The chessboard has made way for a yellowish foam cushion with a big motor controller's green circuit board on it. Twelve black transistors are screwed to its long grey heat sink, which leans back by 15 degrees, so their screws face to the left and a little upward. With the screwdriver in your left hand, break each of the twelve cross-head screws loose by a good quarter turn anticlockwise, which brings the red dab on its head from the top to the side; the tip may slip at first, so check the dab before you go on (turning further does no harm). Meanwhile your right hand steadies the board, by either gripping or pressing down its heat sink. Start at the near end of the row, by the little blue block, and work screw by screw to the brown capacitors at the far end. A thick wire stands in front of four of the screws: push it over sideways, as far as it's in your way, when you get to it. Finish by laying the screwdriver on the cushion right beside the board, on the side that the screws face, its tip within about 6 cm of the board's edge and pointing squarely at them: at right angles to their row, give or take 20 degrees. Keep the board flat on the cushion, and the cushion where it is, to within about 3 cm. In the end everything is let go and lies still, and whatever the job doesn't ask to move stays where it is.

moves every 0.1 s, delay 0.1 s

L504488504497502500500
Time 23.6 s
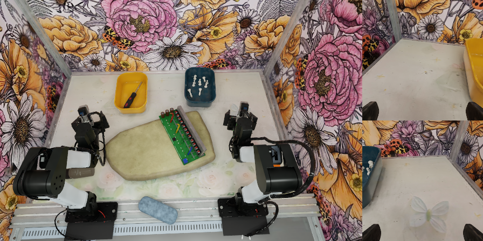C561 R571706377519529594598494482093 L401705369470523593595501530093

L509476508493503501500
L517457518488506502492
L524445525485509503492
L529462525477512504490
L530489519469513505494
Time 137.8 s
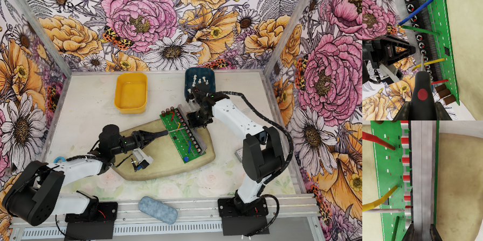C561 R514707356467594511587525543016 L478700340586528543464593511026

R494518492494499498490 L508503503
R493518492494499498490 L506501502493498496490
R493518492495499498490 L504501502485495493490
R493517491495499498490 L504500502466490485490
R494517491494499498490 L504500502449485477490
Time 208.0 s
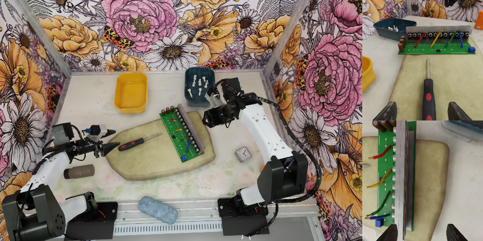C561 R531690354461589524586526543055 L440694335586529543544502410054

L503498495
L503497497
L502498498
hold
hold
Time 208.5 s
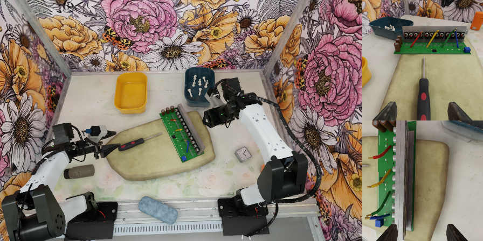C561 R531690354461589524586526543055 L441694333586529541543500410054

hold
hold
hold
hold
hold
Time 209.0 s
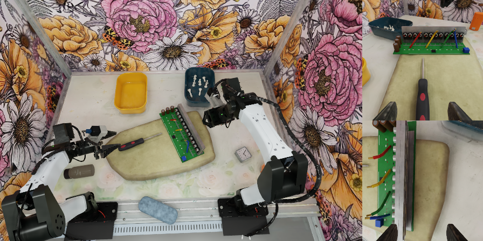C561 R531690354461589524586526543055 L441694333587529540542500409054

hold
hold
hold
hold
hold
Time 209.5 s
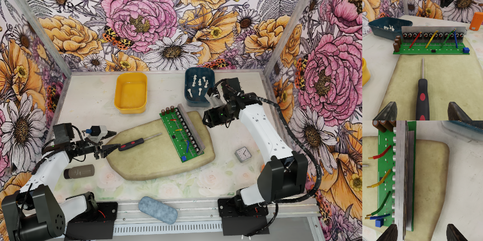C561 R531690354461589524586526543055 L441694333587529540542500409054

hold
hold
hold
hold
hold
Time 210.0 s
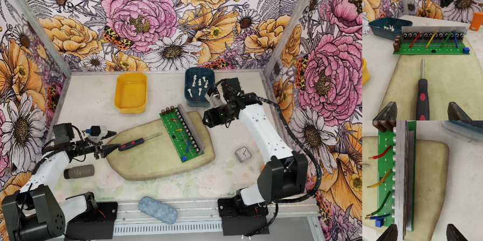C561 R531690354461589524586526543055 L441694333587529540542500409054

done
